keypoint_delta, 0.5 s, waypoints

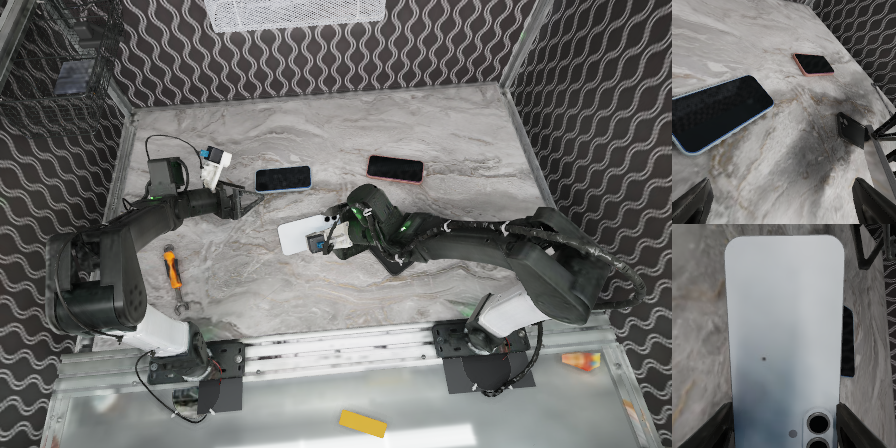R -31 763 379, -68 64 36, -17 -61 77, 71. L -213 736 458, 78 44 45, 63 -53 -57, 92. Camera 848, -2 89 46, 100 2 0

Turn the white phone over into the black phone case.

R578468521433381565455395447 L541488445495377495581471445
